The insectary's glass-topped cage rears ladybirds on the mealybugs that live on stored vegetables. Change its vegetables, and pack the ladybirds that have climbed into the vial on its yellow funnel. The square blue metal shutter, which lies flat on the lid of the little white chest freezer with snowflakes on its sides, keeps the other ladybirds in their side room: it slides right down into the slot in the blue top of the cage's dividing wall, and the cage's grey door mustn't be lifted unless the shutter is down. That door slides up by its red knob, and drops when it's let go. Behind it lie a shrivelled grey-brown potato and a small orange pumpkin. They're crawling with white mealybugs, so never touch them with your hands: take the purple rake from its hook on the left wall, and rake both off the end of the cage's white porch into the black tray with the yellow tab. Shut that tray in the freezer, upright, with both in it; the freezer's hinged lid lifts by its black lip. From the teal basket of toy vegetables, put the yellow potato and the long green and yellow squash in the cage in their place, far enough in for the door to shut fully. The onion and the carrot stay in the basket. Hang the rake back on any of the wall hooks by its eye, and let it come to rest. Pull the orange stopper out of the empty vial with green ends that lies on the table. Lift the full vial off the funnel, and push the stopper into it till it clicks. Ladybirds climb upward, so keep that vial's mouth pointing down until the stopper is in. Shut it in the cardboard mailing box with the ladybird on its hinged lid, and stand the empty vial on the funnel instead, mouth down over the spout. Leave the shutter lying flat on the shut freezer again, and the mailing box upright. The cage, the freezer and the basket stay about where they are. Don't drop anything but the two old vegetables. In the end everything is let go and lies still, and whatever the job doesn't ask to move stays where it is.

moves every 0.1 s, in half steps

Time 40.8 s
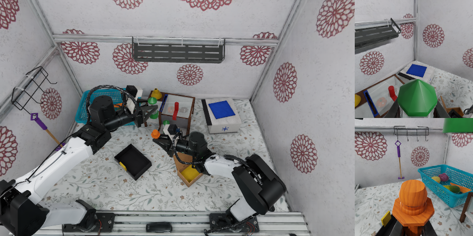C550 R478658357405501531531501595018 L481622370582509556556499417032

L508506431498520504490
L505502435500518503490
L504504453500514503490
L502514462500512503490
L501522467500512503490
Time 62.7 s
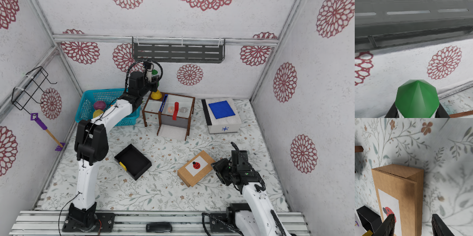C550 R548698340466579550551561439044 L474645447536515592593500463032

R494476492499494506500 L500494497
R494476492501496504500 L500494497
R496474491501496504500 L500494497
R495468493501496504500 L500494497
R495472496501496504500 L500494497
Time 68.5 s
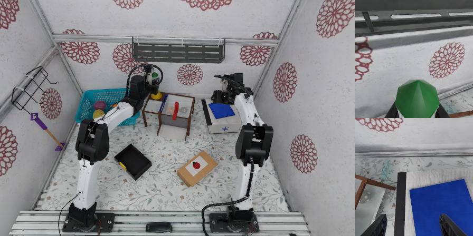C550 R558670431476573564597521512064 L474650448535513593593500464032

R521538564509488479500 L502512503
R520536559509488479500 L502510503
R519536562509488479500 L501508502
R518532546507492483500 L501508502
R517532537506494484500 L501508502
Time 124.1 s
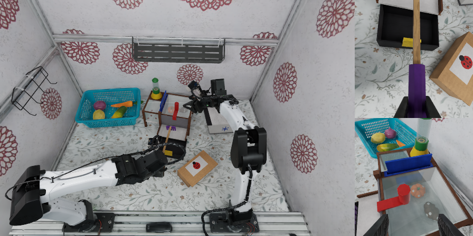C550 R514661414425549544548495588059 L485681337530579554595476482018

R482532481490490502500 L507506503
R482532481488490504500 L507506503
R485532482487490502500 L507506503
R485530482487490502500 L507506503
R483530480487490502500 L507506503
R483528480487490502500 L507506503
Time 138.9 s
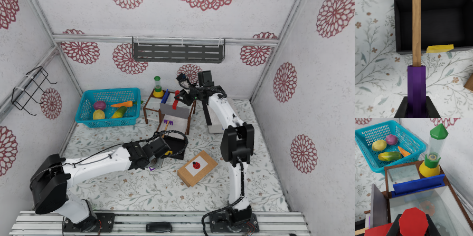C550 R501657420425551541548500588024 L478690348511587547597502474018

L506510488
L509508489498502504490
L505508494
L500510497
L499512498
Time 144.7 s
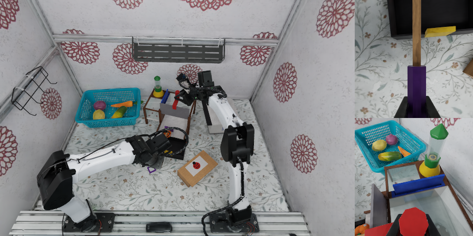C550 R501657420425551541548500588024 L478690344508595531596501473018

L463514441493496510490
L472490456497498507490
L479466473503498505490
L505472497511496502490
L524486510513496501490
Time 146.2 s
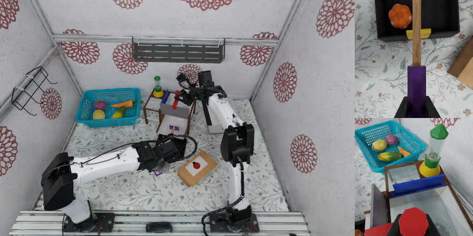C550 R501657420425551541548500588024 L486688341510592539596501473017

L510514507
L503512505
L501510504
L501512504
L500512503
L500512503
L500512503
L500512503
L500512503
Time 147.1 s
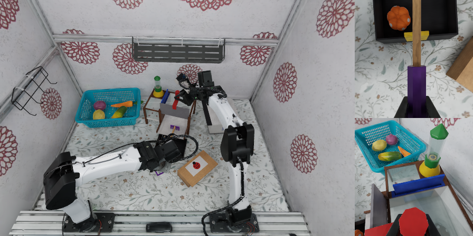C550 R501657420425551541548500588024 L486688342510591539596501474017

L500510503
L500508503
hold
hold
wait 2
L509498523502500499490
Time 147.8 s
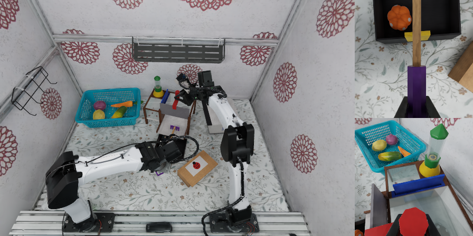C550 R501657420425551541548500588024 L487690342508591540597503474017

L518498546503500498490
L525500563505502497490
L522502570505502497490
L517506569506504498490
L518506568508506497490
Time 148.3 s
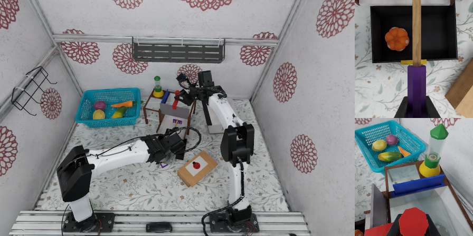C550 R501657420425551541548500588024 L491691353509590543597502476017

L521506568510506498490
L522504570514504495490
L526498572518504495490
L529494572523504494490
L531490576524504493490
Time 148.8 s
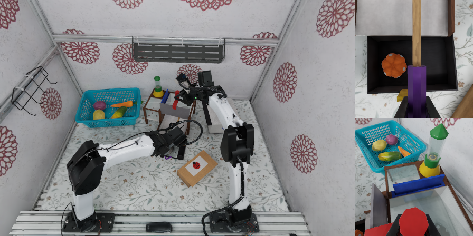C550 R501657420425551541548500588024 L495693365511586550597502475017

L533490577524504493490
L529490580518502495490
L528490581515502494490
L526486582511502495490
L524486579509504496490
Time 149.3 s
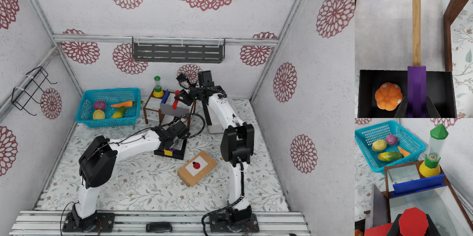C550 R501657420425551541548500588024 L500695378512583555597502475017

L525484578509504496490
L525484573508504497490
L519486565503504498490
L516490557499504498490
L500500527482504503490
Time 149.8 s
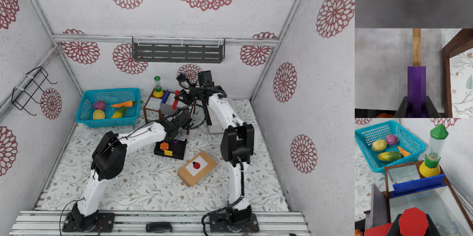C550 R501657420425551541548500588024 L505695390512582556597502476017

L486510498469504507490
L476512463464506508490
L471516449466504507490
L471516438472504505490
L474508428476504505490
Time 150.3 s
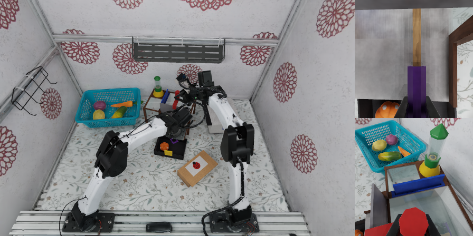C550 R501657420425551541548499588024 L502696386509589544597503474017

L473494421480502502490
L469484411480502502490
L471486403480502502490
L470488401480502502490
L468488403480502502490
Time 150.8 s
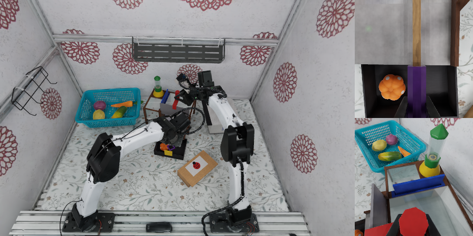C550 R501657420425551541548499588024 L498694374507592538596503474017

L466488404482502503490
L465490402482502503490
L465490402482500503490
L468490405482500503490
L466492407484500502490
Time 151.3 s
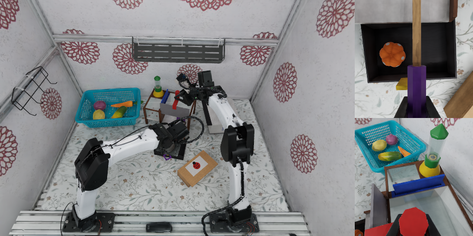C550 R501657420425551541548499588024 L494692360506594534596504473017

L464496411485500503490
L463496409487500502490
L464498415487498502490
L464498418488498504490
L467498425490498502490
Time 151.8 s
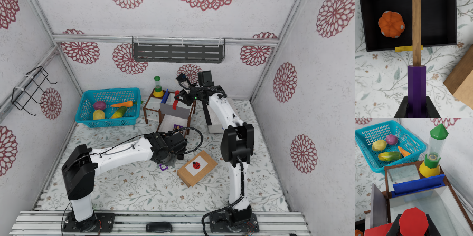C550 R501657420425551541548499588024 L491691346506595532596503473017

L466498431490498502490
L465498434492498503490
L465498437492498503490
L468488444495498503490
L472476454498498501490
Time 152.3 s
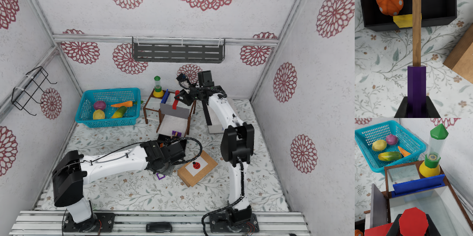C550 R501657420425551541548499588024 L488690336506595531596503472017

L473466472503498500490
L470464485504498499490
L467468494506498501490
L469474498
L472480498504498502490
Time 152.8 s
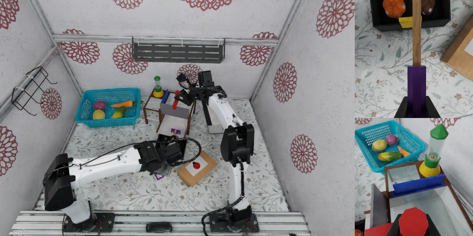C550 R501657420425551541548499588024 L487684335508594534596502473017

L472484498
L470484499504500502490
L467484499
L467488499
L470494499
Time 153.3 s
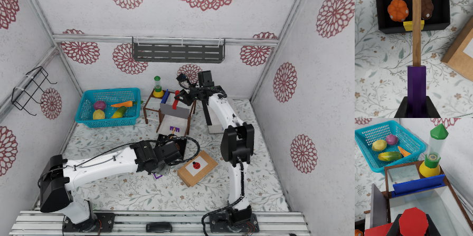C550 R501657420425551541548499588024 L486681335509593536596501473017

L472498498
L473500497
L475500496
L475500496
L475500496
L480500497
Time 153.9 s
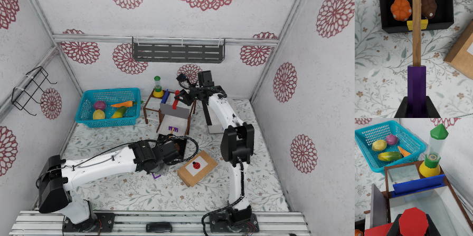C550 R501657420425551541548499588024 L484681335508593536596502473017

L483500497
L486500498
L486500498
L486500498
L486500498
L486500498
L486500498
L486500498
L486500498
L492500499
L496500498
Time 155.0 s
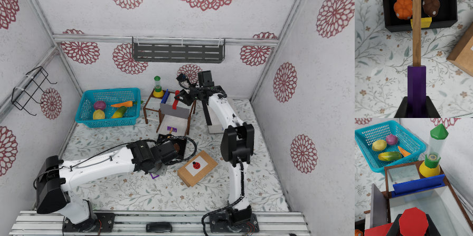C550 R501657420425551541548499588024 L483681335507593536596503473017

hold
hold
R500522500 L469490498505504511490
R500546500 L441480495509510520490
R500570500 L400466497513516535490
R500582500 L375454500513522547490
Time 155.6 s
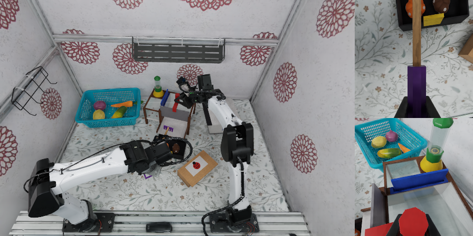C550 R501664420424551540547500588024 L474677334501592540594513469017

R501572502 L359454509512524558490
R500560500 L350460513508526567490
R500548500 L348464517502528572490
R500546500 L346464518497528576490
R500534500500502500537 L350462523489530574490
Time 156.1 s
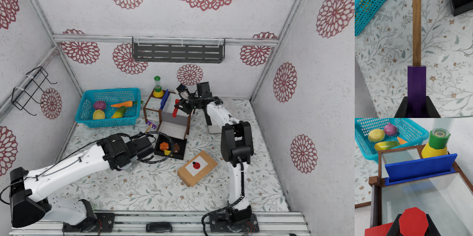C550 R501673420423550540546499589028 L447668338475586545579545459017

R500526500500504500537 L352462523483530576490
R502522503497506500527 L358462527476530573490
R514526510493514497500 L364462530472530571490
R522528514492518496500 L373462538467528567490
R524530517491520494500 L379462544463528565490
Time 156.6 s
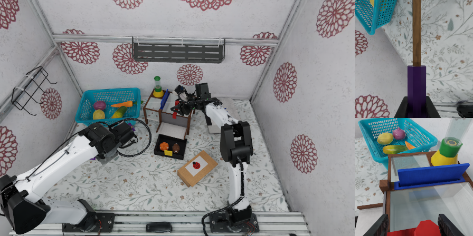C550 R498671418420547536540497592060 L419662344448576538551564443017

R526530516491520494500 L385462549459526563490
R526532516488520494500 L390464556455526561490
R543512506488520494500 L393466561450524557490
R561492493487520495500 L394468565449524553490
R583472483492524489500 L396468568446522548490
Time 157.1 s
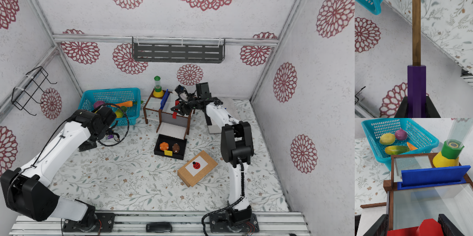C550 R499669417419547535538496592060 L395657353427564522525556421017

R603460476500528483500 L396468568443520545490
R610472479516532471494 L399470572440516543490
R608492483528536463494 L400474573437514539490
R604522491535540453500 L403478574435512536490
R606534501540544450500 L404480572433510533490
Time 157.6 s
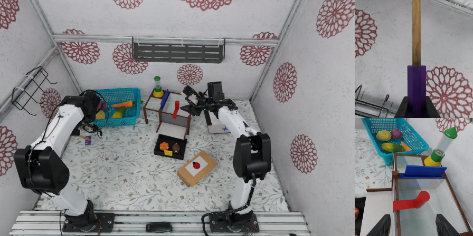C550 R511657407427548548539472588054 L374653365415552504511527404017

R611538508546546448500 L411484565438506527490
R613536511549548448500 L417488556445504522490
R616540511551552447500 L428496534462500515490
R617540513554554448500 L437500518475498510490
R619548509552556446500 L453502509486496508490
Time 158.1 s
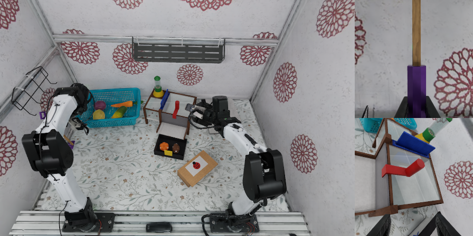C550 R524664400448548570534436569054 L359652372410544491511503401017

R619550506554556448500 L462502512493496505490
R620558503552558449500 L477506516496498505490
R619562499552560449500 L489506515
R615568500548558454500 L495506513
R609566499546558460500 L496506512
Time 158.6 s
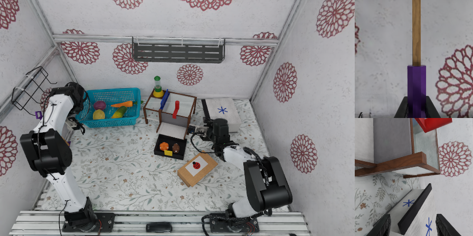C550 R537680394473540588517412545054 L355652373410543490512502401017

R592554509538550473500 L496506512
R574554511527542486500 L496506512
R561534513522536497500 L496506512
R551524510517532503500 L498504511
R551514506512532506500 L499500508
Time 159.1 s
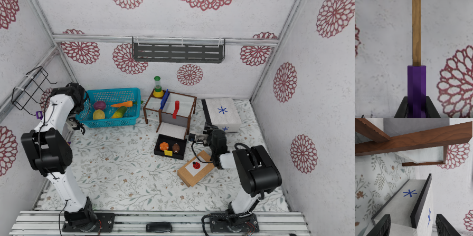C550 R541689396482531593509406533054 L355653373410542489512501401017

R550512501507532507500 L499500508
R550516499505532507500 L499500508
R551522496499532506500 L499500508
R550528494497530507500 L499500508
R550530494495530506500 L499500508
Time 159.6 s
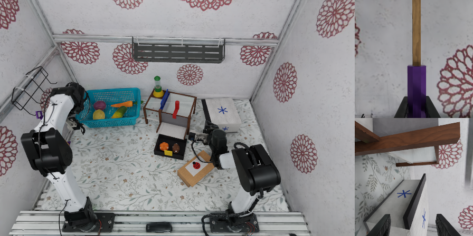C550 R541687396482527595509405529054 L355652373410542489512501401017

R549530493495530506500 L500502507
R549532493495530506500 L500502507
R549532493495530506500 L499502506
R549532493495530506500 L501502504
R549530493495530506500 L501500504
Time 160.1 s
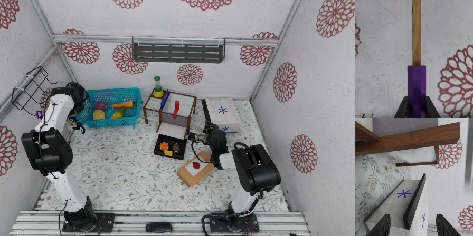C550 R541687396483527595509405529054 L355652374410542489512501401018

R549532493495530506500 L501500504
R545526495496528508500 L501500504
R543520499497528507500 L501502504
R540518498499526508500 L501500504
R540520498497526507500
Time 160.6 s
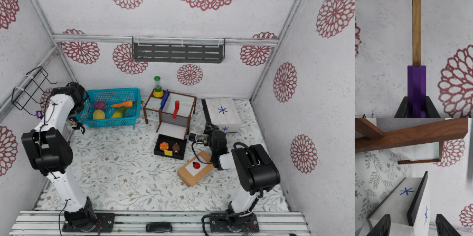C550 R542688396484527595509405529054 L355652374410542489512501401018

R540520498497526507500
R542520497497526507500
R542520497497526507500
R540518498497526507500
R542520497497526507500
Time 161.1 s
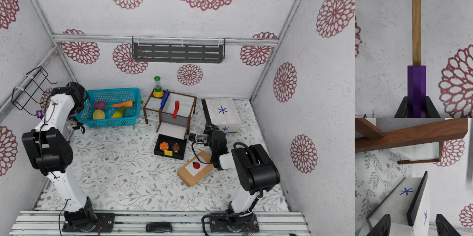C550 R542688396484527595509405529054 L355653374410541489512501401018

R542520497497526507500
R540520498497526507500
R500500500500500500500
hold
hold
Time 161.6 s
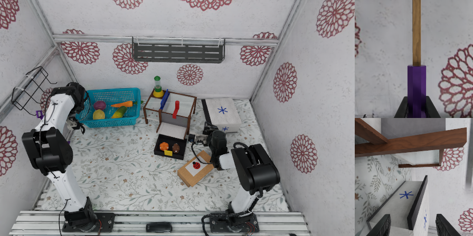C550 R540688396480527594506404529054 L355652374410541489512501401018

R517500503500510503500
R523500505500516503500
R523500505500516503500
R535506505499522506500
R554516504497534510500
R563520502496540512500
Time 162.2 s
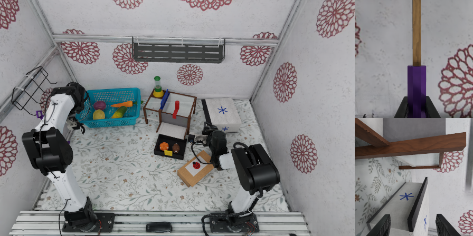C550 R540688396480527594507405529054 L355652374410541489513501401017

R560520502495538511500
R552520500497532510500
R545520498497528507500
R539520497497526507500
R539520497497524507500
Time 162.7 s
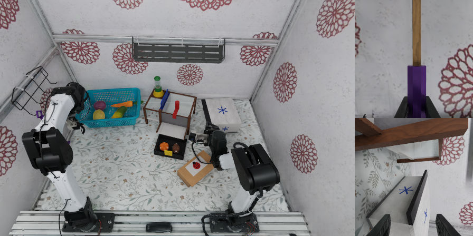C550 R543688396486527595510405528054 L355652374410541489513501401017

R537520496497522507500
R537520496496522505500
R535520497496520505500
R535520497496520505500
R535520497496520505500
R534520496496520505500
R534520496496520505500
R529518496496518505500
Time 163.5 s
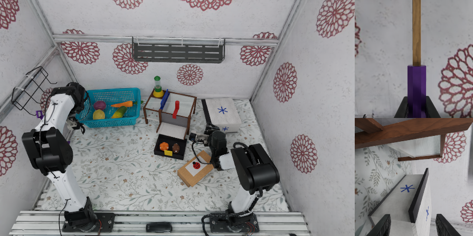C550 R543689396487528595511405529054 L355652374410541489513501401017

R529514499498518504500
R528512498498516504500
R528512498498516504500
R528512498498516504500
R526512499498516504500
R525512497498516504500
R526512499500516503500
R526512499500516503500
R528512498500516503500
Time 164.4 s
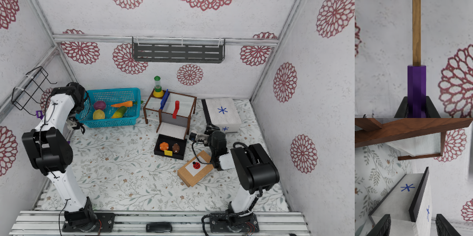C550 R544689396488528595512405529054 L355652374410541489513501401017

R528512498498516504500
R528512498498516504500
R526510499500516503500
R525510497500514503500
R526510499500514503500 L488502501
R526512499500514503500 L477502499
R523512498500514503500 L468502500
R523512498498514504500 L461502500
R525510497497514502500 L461500500
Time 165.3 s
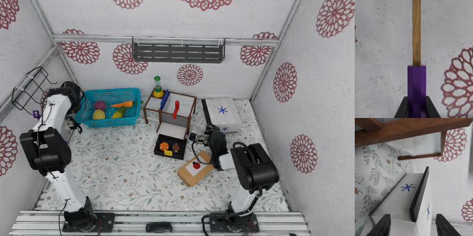C550 R544689396488527595512405529054 L351653374410541488513501401017

R525510497498514504500 L462498502500504497490
R522510497498514504500 L474508501
R522510497497514502500 L483516500
R525510497498514501500 L496518501
R525510497498514501500 L500512500506504498490
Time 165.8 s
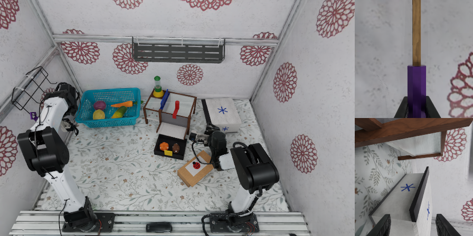C550 R544689396488527595512405529054 L346656375409540487513498401017

R525510497498514501500 L500508497506502498490
R525510497497514502500 L502506499505502497490
R525510497498514501500 L503512498505502497490
R525510497498514501500 L503518498504502495490
R525510497498514501500 L503522498504502495490
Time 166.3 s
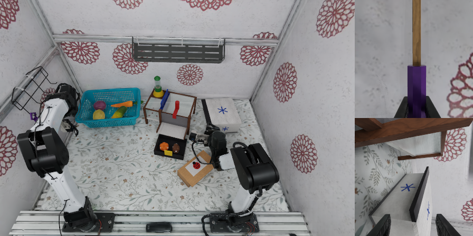C550 R544689396488527595512405529054 L345657375408538487513499401017

R525510497498514501500 L503520498503504493514
R525510497498514501500 L505520497503504490513
R520510498500512503500 L506520498502504489510
R516506498500510503500 L504508499504504492500
R510502500500506503500 L503504498505502494500
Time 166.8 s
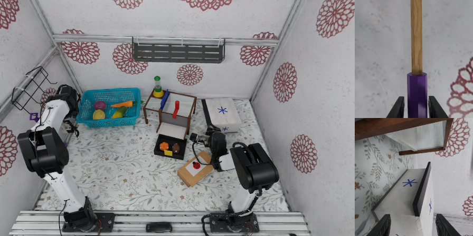C550 R546691395492528596514405529054 L345659375408538488513499401029

R508500501 L503504498504502495500
R506500501 L503504498503502493500
R506500501 L503504498503502493500
R506500501 L503504498503502493500
R506500501 L503504498503502493500
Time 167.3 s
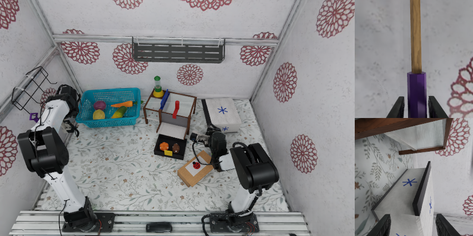C550 R546691395492528596514405529054 L345659375408538488513499401029

R506500501 L503504498503502493500
R506500501 L503504498503502493500
R504500502 L502502496504502495500
R504500502 L502500496
L501498494
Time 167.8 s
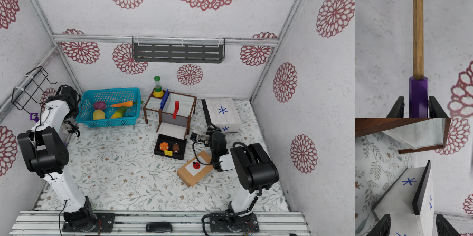C550 R546691395493528596515405529054 L346660375409541488512499401029

L499494496
L499492496
L499492496
L499492496
L499492496
L499492496
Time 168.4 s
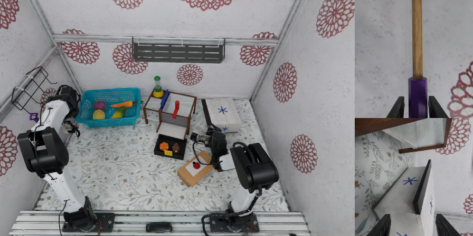C550 R547691395493529596515406529054 L346660375410541488512499401029

L499492496
L499492496
L499492496
L500492497
L499496498
hold
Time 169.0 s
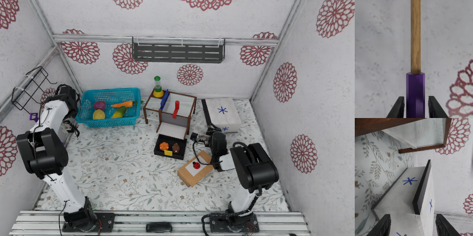C550 R547691395493528596515405529054 L346659374409541489512500401029

hold
hold
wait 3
R501496522
R500494544
R498494560 L500502500499500498530
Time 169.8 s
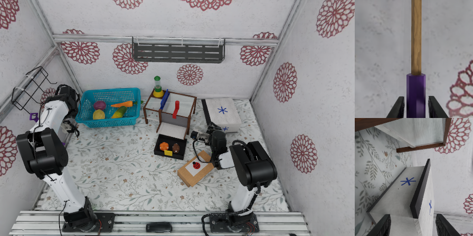C550 R547690399495527596515405528054 L346659374409541489512500401036

R495496562 L500502500499500498530
R499498547 L500500500499500498517
R504496537494496499500
R508476521496498508500
R506460513496500515500
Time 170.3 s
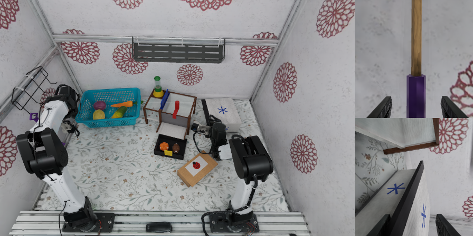C550 R548688408495526596517405527054 L346659374410541489512501401059

R520440508495506528500 L527496500
R533416509498512536500 L557492501496500501500
R550394511501518546500 L584488502502498499500
R566378517504524551500 L603492503502498496500
R575376513505526560500 L592502501518490485510
